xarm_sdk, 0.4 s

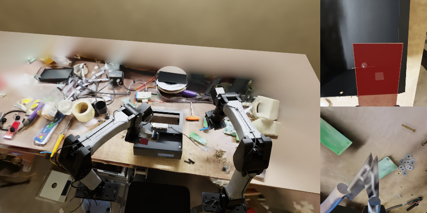R 341 -232 130, -3 5 -100, -92 -40 1, 9. L 236 149 128, -2 2 -100, -100 8 2, 31. Camera -97 11 971, 54 3 -84, 9 -100 2
right.set_servo_cartesian([341.1, -231.8, 129.7, 179.4, 3.7, -66.4])
right.set_gripper_position(85)
left.set_servo_cartesian([235.8, 148.6, 128.5, 178.9, 0.8, -94.7])
left.set_gripper_position(277)

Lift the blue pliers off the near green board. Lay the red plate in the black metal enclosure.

right.set_servo_cartesian([337.4, -227.5, 139.4, 179.5, 3.6, -64.8])
right.set_gripper_position(0)
left.set_servo_cartesian([263.1, 22.3, 130.3, 180.0, 0.2, -85.8])
left.set_gripper_position(176)
